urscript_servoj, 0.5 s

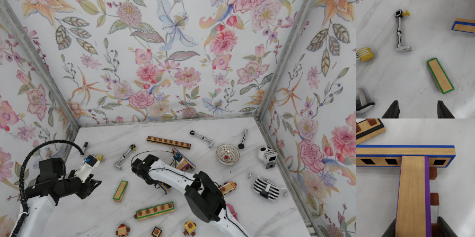R joints 51 145 127 -82 41 105, 369 -22 43, 42 -52 -74, -77 -64 1, 43. L joints 15 72 54 -43 28 45, 308 306 157, 55 -33 -76, -59 -80 -8, 46. Camera -60 -28 866, 70 -3 -72, -6 -100 -2
servoj([0.8930, 2.5380, 2.2192, -1.4360, 0.7132, 1.8353]) # right
rq_move(138) # right
servoj([0.2592, 1.2489, 0.9491, -0.7477, 0.4810, 0.7936]) # left
rq_move(129) # left

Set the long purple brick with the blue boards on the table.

servoj([0.8935, 2.5433, 2.2145, -1.4295, 0.7581, 1.8462]) # right
rq_move(255) # right
servoj([0.2589, 1.2516, 0.9599, -0.7286, 0.4966, 0.8041]) # left
